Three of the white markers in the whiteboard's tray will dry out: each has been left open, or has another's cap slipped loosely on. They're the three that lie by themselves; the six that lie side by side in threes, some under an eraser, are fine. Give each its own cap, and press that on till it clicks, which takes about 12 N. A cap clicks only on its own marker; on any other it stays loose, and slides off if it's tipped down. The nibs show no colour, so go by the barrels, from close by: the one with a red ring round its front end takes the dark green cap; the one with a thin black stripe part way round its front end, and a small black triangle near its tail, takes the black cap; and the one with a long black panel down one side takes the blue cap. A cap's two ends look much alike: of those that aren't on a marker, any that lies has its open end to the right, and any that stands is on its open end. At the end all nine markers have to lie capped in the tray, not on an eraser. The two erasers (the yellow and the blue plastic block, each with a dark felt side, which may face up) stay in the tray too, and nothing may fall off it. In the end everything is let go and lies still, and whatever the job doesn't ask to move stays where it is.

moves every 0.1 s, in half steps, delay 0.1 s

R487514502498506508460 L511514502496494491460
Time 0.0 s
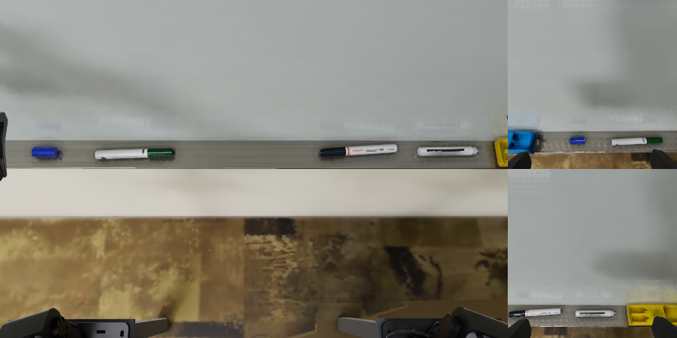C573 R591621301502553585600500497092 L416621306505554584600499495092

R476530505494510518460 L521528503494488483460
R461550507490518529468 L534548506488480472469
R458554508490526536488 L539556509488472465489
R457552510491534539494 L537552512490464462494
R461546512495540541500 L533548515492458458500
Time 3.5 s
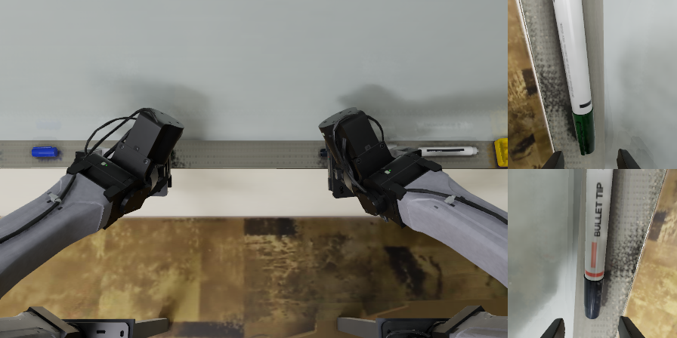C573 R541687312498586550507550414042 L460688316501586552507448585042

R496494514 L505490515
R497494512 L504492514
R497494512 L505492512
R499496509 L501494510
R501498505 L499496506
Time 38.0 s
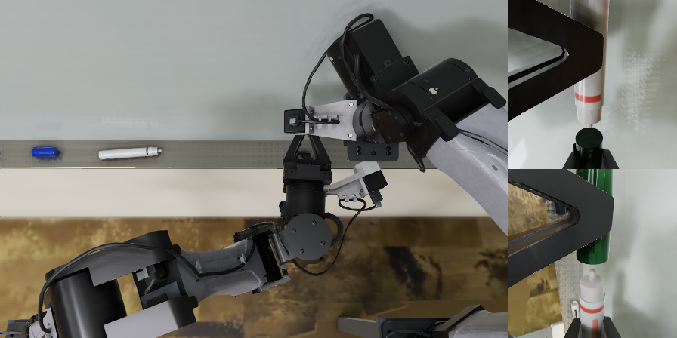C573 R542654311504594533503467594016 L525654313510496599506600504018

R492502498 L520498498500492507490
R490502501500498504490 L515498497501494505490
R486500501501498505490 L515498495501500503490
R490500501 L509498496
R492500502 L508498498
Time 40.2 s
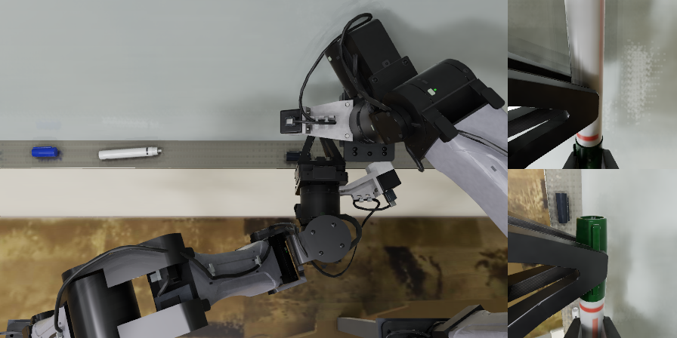C573 R539653311500594533503467594016 L528653312506496600503600504018

R374470517511474553490 L612486443506562501490
R374470517511474553490 L612486443507562500490
R374470517512474551490 L612486443507562500490
R374470517512474551490 L612486443506562501490
R401476514509478540490 L589488455506550501490
R428482512506484529490 L567492465504536500490
R427482510506484529490 L567492465504538500490
R447486508506488522490 L550494474503528499490
R465490505503492515490 L536496482503520499490
R477492503501494510490 L524498486503514499490
R477494503501494510490 L524498486503514499490
R487496502501496505490 L517498491501510498490
R496498500501498503490 L510500494500506500490
R503498499500498500490 L504500498500504500490
R507500500499500497490 L498502499500500500490
R513502498499500495490 L495502501500498500490
R520502498498502492490 L491502504500496500490
R525504496499504490490 L484504507498492499490
R528504496497504489490 L482504508498492499490
R528504496497504489490 L482504508498492499490
R528504496497504489490 L482504508498492499490
R528504496497504489490 L483504506498492499490
R528504496497504489490 L483504506498492499490
R528504496497502489490 L482504508498492499490
R526504495497502489490 L483504506498492499490
R524504495497502489490 L483504506498492499490
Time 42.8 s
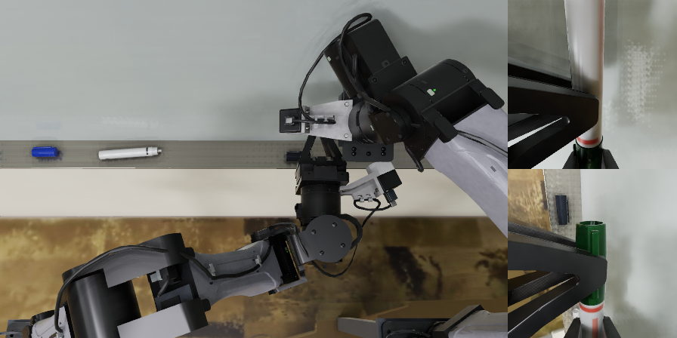C573 R539653311500594533504467594016 L528653312506496600502600504018

R520504493496502491490 L483504506500492500490
R519504495498502492490 L484504507500494500490
R517504494498500492490 L486502504
R516504496498500492490 L487502502
R516504496498502492490 L487502502
R516504496498502492490 L490502501
R516504496498502492490 L490502501
R516504496498502492490 L490502501
R515504495497502494490 L490502501
R515504495499502495490 L489502503500496500525
R514502496499502495490 L489502503500496500525
R511502497 L489500503500496500520
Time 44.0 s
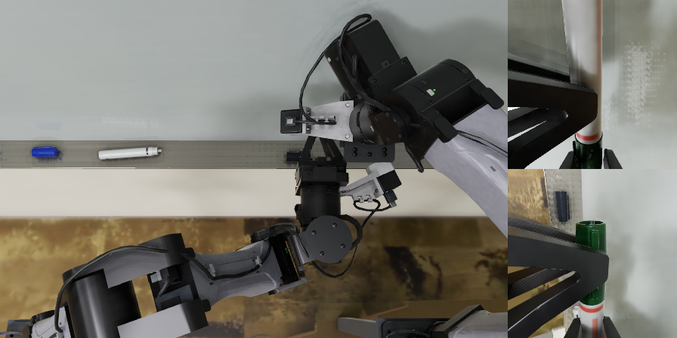C573 R542654310505595532504468595016 L527654312505497600502600503031

R481494505502496508490 L504492500
R466492510505494515490 L513492498502506497500
R465492512505494515490 L515492497501506498500
R471492511505496515490 L514494485501506498500
R472492512506496513490 L511496474
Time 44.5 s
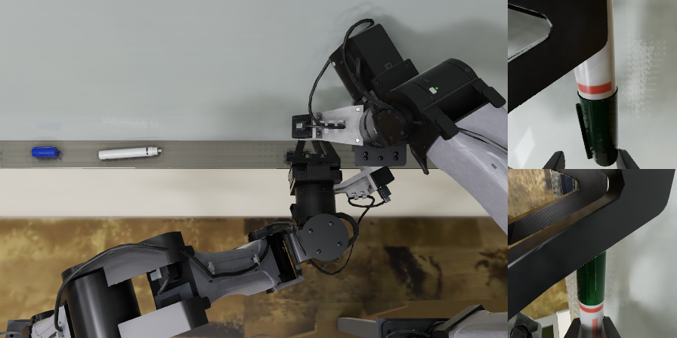C573 R545655309510595530504470595016 L525655313501497600502600503041

R476492509506496510490 L506496450
R483492506505498507490 L505500424
R489494503 L475508439490502501500
R496494502 L445510470480500498500
R499494502 L417508500470496496500
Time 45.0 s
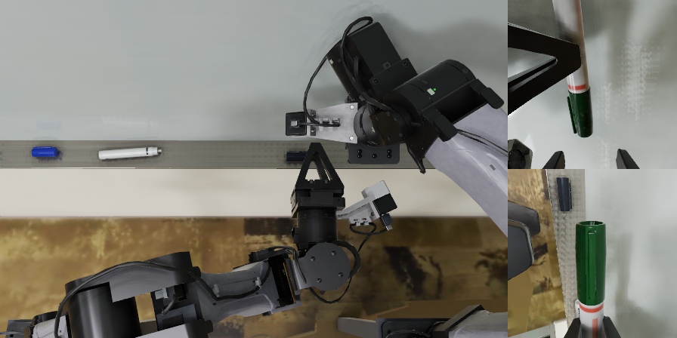C573 R543655310506595532504468595016 L525658303505499600500600501041

R500494500 L408512511466494494500
R500494500 L410534512463496499500
R509514501506500501490 L410560508459500506500
R517532503515498502490 L409568505456502509500
R525548501520498502490 L408560502457502507500
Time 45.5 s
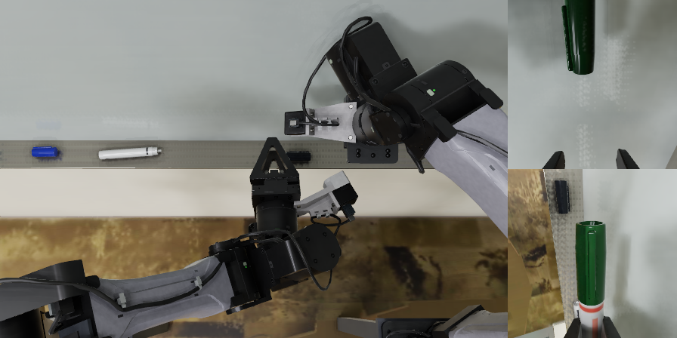C573 R542656310505594533503467594016 L509658306502516599505599484041

R533560503524498502490 L409548500456500504500
R536562514532500505490 L409546500457500503500
R541568521535500504490 L410548499457500503500
R539566528530500504490 L407548497456500504500
R536564533526498506490 L410548496456502504500
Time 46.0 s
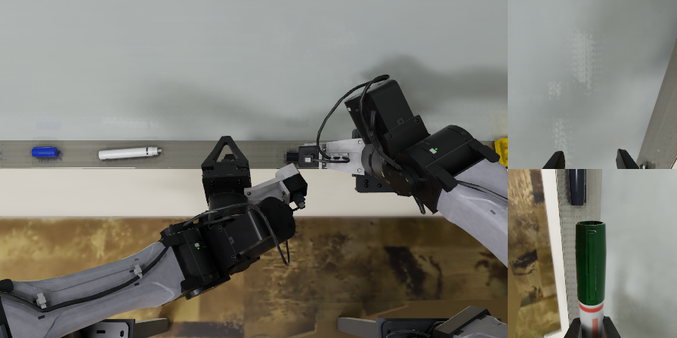C573 R548671306502591541502459591016 L491665309500539592504592461041

R536562533522498506490 L413544494457502503500
R532556528515498506490 L413546491457502503500
R523546528510496506490 L414546489456504504500
R519544527505496507490 L417546488455506506500
R513548517498496503490 L417546488455508506500
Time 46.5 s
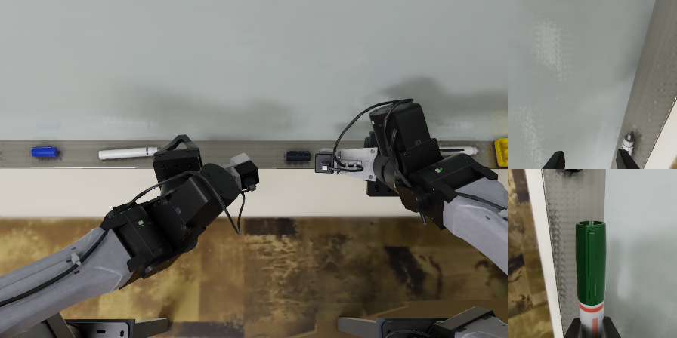C573 R555683310499587549503451587016 L474671312498559581508581442041

R509552505492498502490 L419546485454508508500
R504546498490498501490 L421546484455510506500
R506548497487498502490 L436542486459512506500
R509552496484500500490 L450538490465512505500
R509542496487500499490 L474528485473514503500
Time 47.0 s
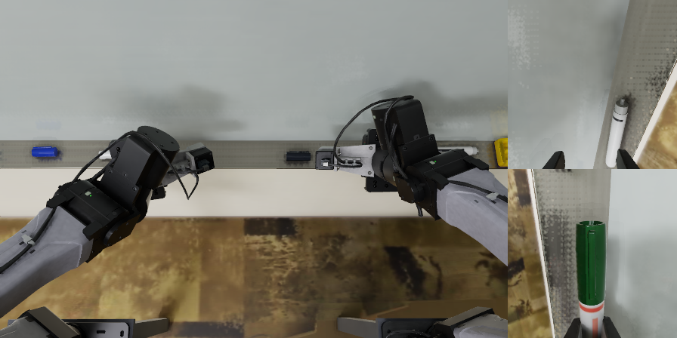C573 R555690312497589545503455590016 L455678315495575565509566425041

R505532499490500501490 L482524487476512502500
R505520503495502501490 L483522493477510503500
R507520504495502501490 L479522497477508503500
R507518504 L486516496482508503500
R506512506 L497512498486508501500
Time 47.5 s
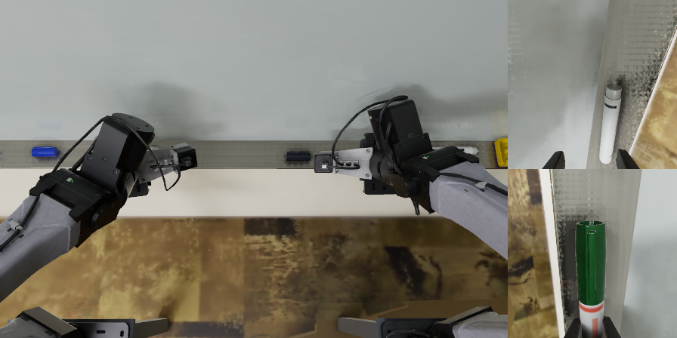C573 R555694311497591540502460591016 L451681315495581559507559420041

R506508506 L503510499488508500500
R506508506 L502512504488506500500
R506508506 L502512508491506499500
R506508506 L503508511493504500500
R507508504 L506504510494504499500
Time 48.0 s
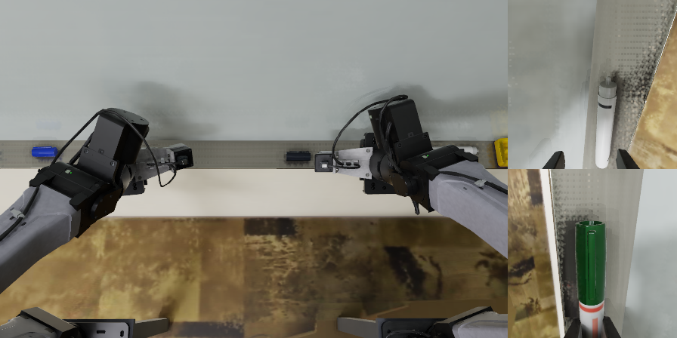C573 R556694312497592540503460592016 L449685316495584555506555417041

R503506502 L508498510497504498500
R503504499 L508494510499504497500
R502504497 L509492508
R502504497 L509492508
R502504497 L509494505
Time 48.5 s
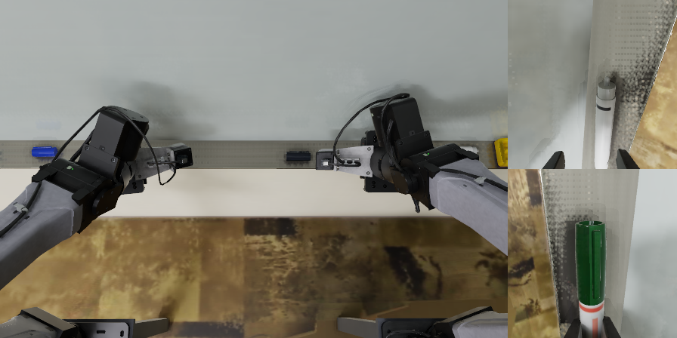C573 R556695312497591540503460592016 L449686317495584554505554416041

R502504497 L509494505
R502504497 L507494504
R502504497 L505496503
R502504497
R502504497 L500504496
R502504497 L499504495
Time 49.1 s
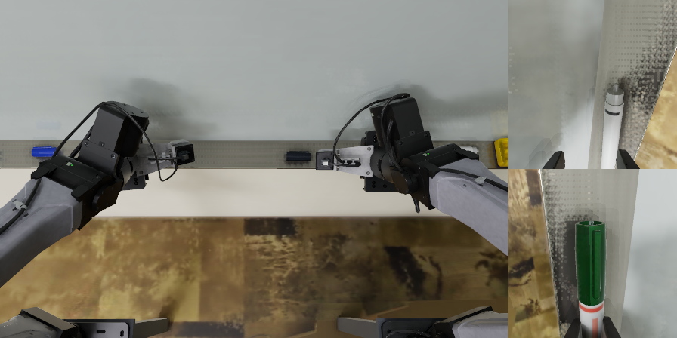C573 R556695313497591540503460591016 L450684318497584554505555416041

R502504497 L497504494
R502504497 L497504494
R502504497 L496504495
R502502497 L498504496
R502504497 L498504496
R502504497 L498502496
R502504497 L498502496
R502504497
R502502497
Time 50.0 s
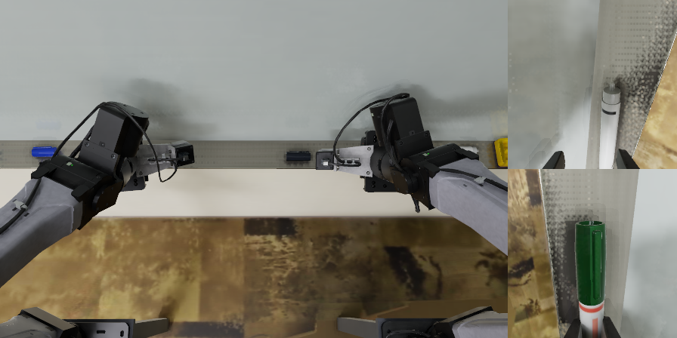C573 R556695313497591540503460591016 L450685317496584554505554416041

R502502497
R502500497498500499514
R502498497498500499509
R502492497498500499511
R501486494
R501474494505500499500
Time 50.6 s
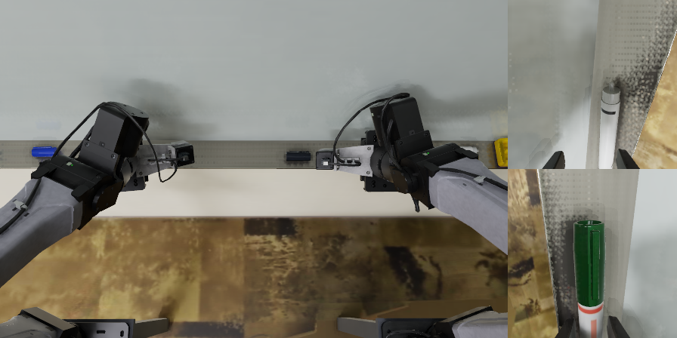C573 R556695313497591540503460591026 L450685317496584553504554416041

R500464493513500498500
R489448487515500497509
R481434482517500498508
R454430480520502498510
R435438476518504497506
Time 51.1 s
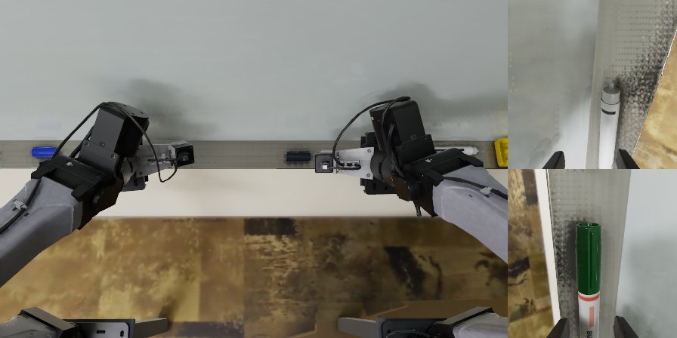C573 R554690311497590544501456590036 L450685317496584553504554416041

R434448478515508497500
R433454491514512499500
R429450510516516500500
R423456517513516501500
R446470513510514499500
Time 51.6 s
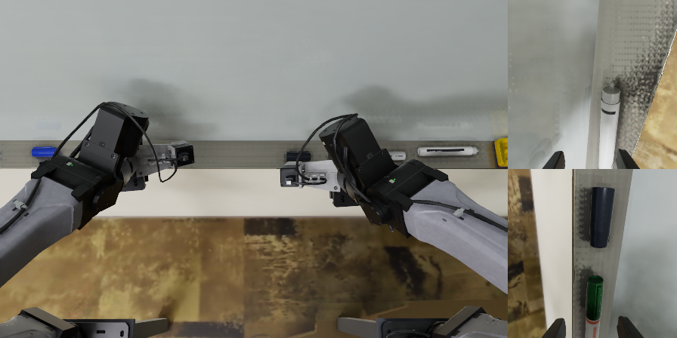C573 R536685308498587549497451587041 L450685317496584553504554416041

R461478512505514499500
R469480514504514498500
R460480521503512499500
R462478517504510500500
R470480512504508500500
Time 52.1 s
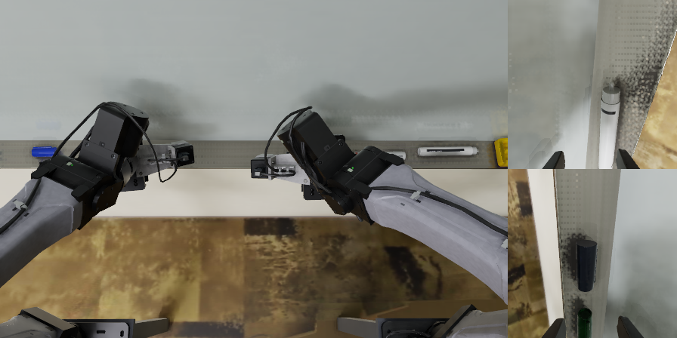C573 R529686310501588548500452588041 L450685317496584553504554416041

R479478508504506500500
R485482510504506500500
R488484512504506500500
R487488514504504500500
R488488516504504500500
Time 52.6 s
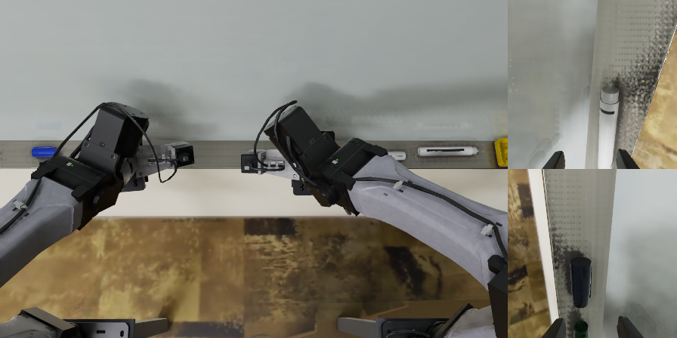C573 R526687312502589546501454589041 L450685317496585553504553416041

R487488518506504501500
R488482516506504501500
R490478513508504502500
R491474511507504504500
R492474509507504504500
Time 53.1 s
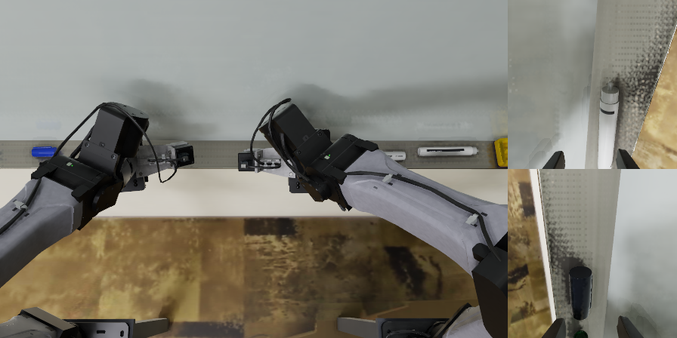C573 R526688313503589545500455589041 L450685317496585553504553416041

R492474509507504504500
R490474508507504504500
R495478509508504502500
R500482504506504501500
R500488500
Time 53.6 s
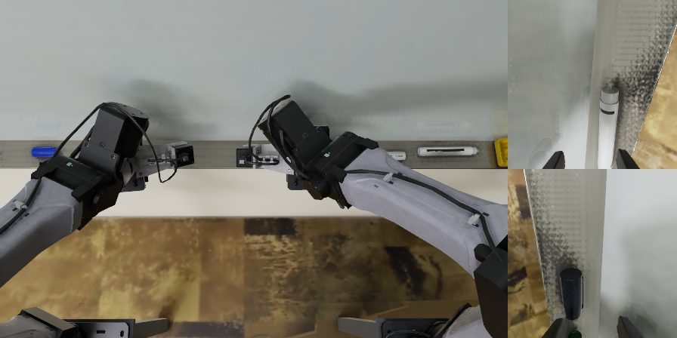C573 R525687314503588547502453588041 L450685317496585553504553416041

R498488499
R498490499
R498490499
R497490501
R497492501
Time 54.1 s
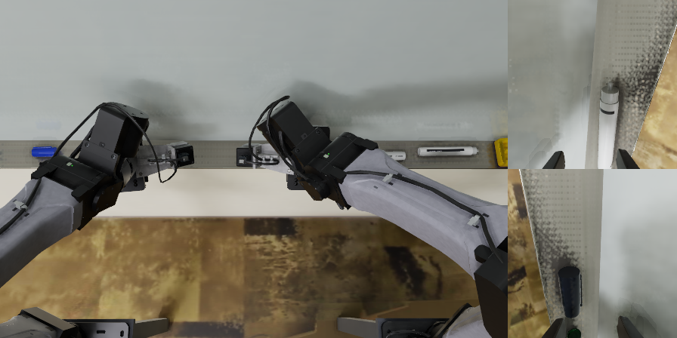C573 R525686314503588548503452588041 L450685317496585553504553416041

R498496499
hold
hold
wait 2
R498514496496500500490 L500514500496500500490
R495526493491500499490 L498526499494498499490
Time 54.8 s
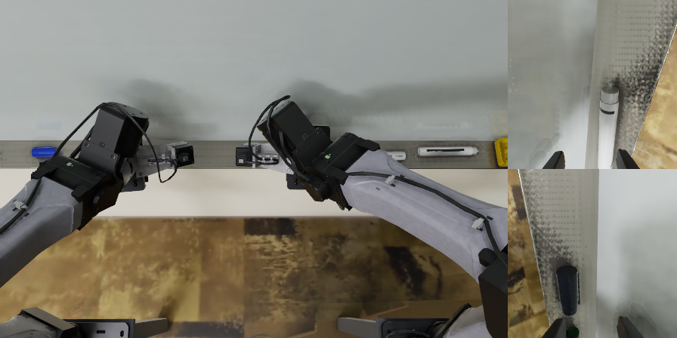C573 R525685314503587548503452587039 L450685317496585553504553416039

R495538493487500499494 L498536499489500498494
R494546494484500500500 L502544501487500499500
R494550494484498500500 L507540504489502498500
R496554495481498501500 L509532508492502498500
R497550498483500502500 L512524512493502496500
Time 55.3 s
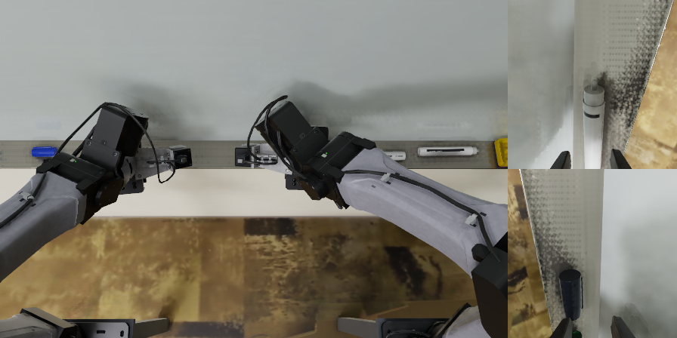C573 R524687314503588547503453588031 L448690316494588548505548413032

R497548501483500502500 L512522516495502497500
R498548503484500500500 L512520519495502497500
R501548505484500500500 L516516523496502495500
R503546502484500500500 L516512523
R503540499486498501500 L517508519
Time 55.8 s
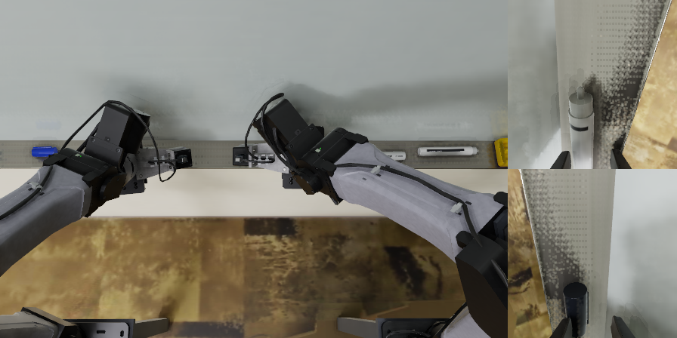C573 R523690315503590543503457590031 L447694316494590544506544411032

R502536497487498499500 L516506516
R500534496488498500500 L514504515
R502534497489498498500 L514506515
R502534497489498498500 L514506515
R502528497489498498500 L512504512
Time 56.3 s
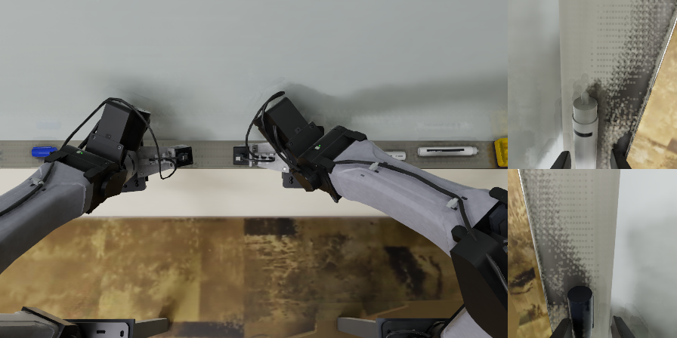C573 R524693315503592540504460591031 L448694318495590544506544411032

R501516498494498499500 L509506505
R500506500 L504506500
R501506498 L503506499
R501504498 L501506498
R501506498 L502506497
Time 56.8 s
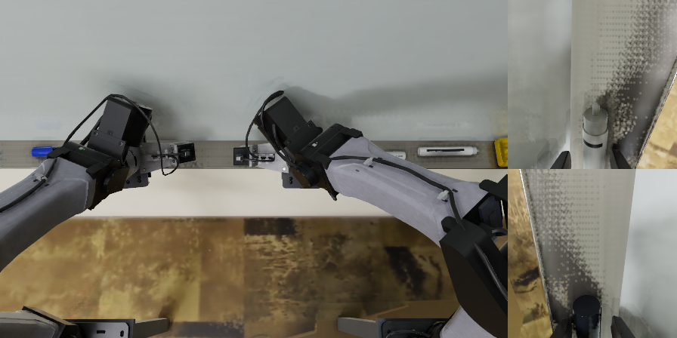C573 R523695315503592539503461592031 L449694319496589545506545411032

R502506497 L500504496
R504504498 L500504496
R502504497 L500506496
R502504497 L500506496
R502504497 L500504496
R501504498 L499504495
R501504498 L499504495
R501504498 L499504495
R501504498 L499504495
R503504499 L499504495
R501506498500500500493 L499506497497500501493
R502508497500500500493 L498508499497500501493
R502506497 L498506499
R502506497 L498502499
